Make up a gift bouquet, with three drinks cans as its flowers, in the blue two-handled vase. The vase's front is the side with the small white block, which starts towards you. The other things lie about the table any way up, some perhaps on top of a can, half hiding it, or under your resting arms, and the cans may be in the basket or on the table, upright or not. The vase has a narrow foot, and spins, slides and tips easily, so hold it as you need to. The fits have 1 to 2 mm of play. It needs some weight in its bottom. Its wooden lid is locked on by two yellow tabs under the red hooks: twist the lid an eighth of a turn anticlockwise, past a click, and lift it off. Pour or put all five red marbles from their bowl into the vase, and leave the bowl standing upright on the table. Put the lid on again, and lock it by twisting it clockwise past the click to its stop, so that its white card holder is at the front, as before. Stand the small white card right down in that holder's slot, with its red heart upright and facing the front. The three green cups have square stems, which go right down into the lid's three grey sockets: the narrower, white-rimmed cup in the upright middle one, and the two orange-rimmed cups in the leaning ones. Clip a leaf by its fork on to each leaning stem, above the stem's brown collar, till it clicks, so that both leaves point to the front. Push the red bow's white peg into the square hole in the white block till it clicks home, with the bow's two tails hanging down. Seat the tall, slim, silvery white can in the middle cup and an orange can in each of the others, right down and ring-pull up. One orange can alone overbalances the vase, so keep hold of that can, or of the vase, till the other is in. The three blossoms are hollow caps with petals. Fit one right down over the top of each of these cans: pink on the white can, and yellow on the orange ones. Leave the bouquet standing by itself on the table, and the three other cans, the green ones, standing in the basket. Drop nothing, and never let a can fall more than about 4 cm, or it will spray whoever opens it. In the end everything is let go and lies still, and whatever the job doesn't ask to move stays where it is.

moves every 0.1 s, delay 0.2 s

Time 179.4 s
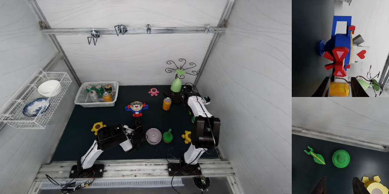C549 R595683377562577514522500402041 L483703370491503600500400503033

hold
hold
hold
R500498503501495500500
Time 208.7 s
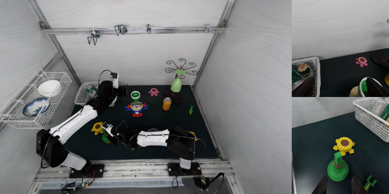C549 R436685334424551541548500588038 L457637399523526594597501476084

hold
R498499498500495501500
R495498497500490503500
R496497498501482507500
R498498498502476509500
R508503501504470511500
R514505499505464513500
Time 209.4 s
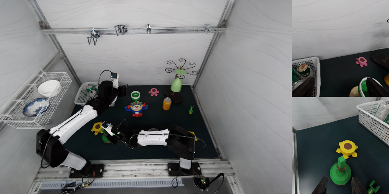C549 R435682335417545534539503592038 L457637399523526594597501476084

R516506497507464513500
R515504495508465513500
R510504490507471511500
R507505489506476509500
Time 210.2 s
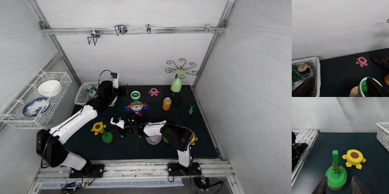C549 R440686339404528498498501600038 L457637399523526594597501476084

R498500495502496501500
R499499495502496501500
R500499494501496501500
R500500494501496500500
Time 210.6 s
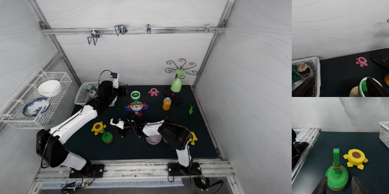C549 R439687339404527498498501600038 L457637399523526594597501476084

R500500494501496500500
R500501494501496500500
R501502495501497500500
R501502496
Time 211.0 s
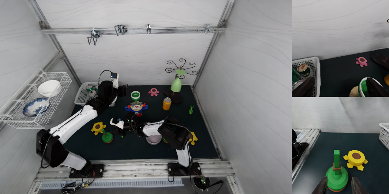C549 R439686339404527496496500600038 L457637399523526594597501476084

R501503497
R501503498
R501503499
R501503500
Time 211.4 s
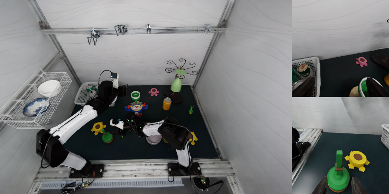C549 R439686338404526495494499600038 L457637399523526594597501476084

R501503500
R501503500
R501502500
R501502500
R501502500
R501502500
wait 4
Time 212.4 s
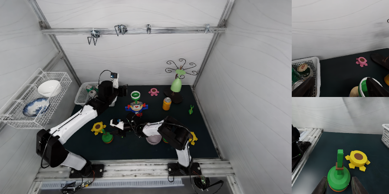C549 R439687338404527495494499600038 L457637399523526594597501476084

R497501501
R494501500
R487505500499500499500
R480506500499499498500
R475502502
R475500503
R479499503
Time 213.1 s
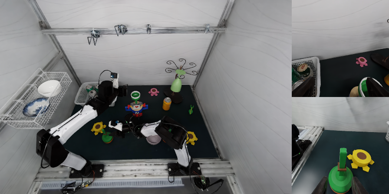C549 R435691336404528492492500600038 L457637399523526594597501476084

R482500503499501500500
R485500503
R487499503
R488498503
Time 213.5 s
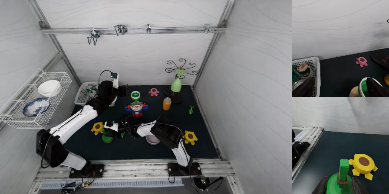C549 R429692336404528492491499600038 L457637399523526594597501476084

R489496504
R489496504
R492496504
R494496503
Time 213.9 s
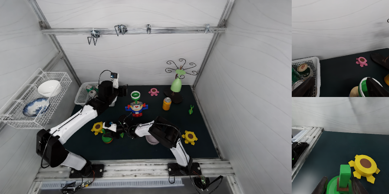C549 R427693336404528492491499600038 L457637399523526594597501476084

R495494503499501500500
R495492504500501501500
R495493504
R496493504
R496494504499501501462
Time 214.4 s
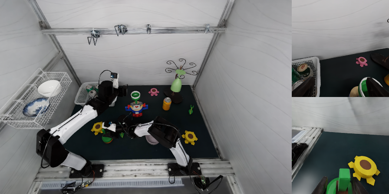C549 R426692336404528492491499600038 L457637399523526594597501476084

R496494504499501501462
R496494504499501501484
R496493504500501501489
R496493503500500501489
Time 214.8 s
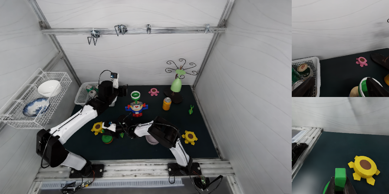C549 R426692336404528492491499600012 L457637399523526594597501476084

R497494503500500501489
R499497501
hold
hold
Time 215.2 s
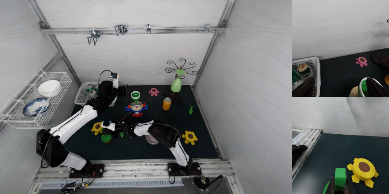C549 R425691337404527492492499600012 L457637399523526594597501476084

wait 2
R501493500 L495507500494500498500
R501486500 L490514500489501497500
R505483502498504500490 L476520500479501494500
R508477505496509501490 L466526498471501491500
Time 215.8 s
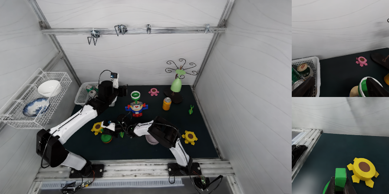C549 R425692337404528492492500600012 L456637399523528593597500476084

R514459512494517506490 L459519488464505485500
R520444517492524510490 L459514476459510481500
R527435523488532516490 L473497458461519478505
R531431528484539520490 L488484445464527475505
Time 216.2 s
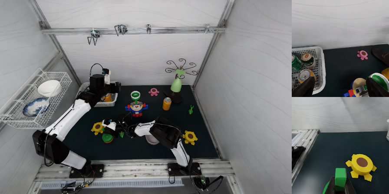C549 R428688339405530502504508600012 L440637401527547584596483479084

R539431528479542527490 L512474430472536473500
R546431529476543532490 L527467422478542472500
R552429529475541538490 L538468419481544470500
R555427529475540543490 L541466421483544468500
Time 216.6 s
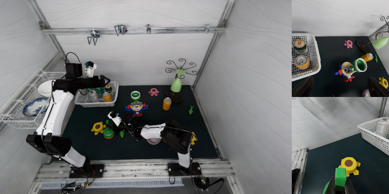C549 R437673346408518533537528588012 L434624388556553563582455464088

R557426526476537548490 L536474432483537469500
R559429523476534552490 L529479442483531471500
R560433521478530555490 L520486458484522477500
R561436520480528557490 L513489471487515482500
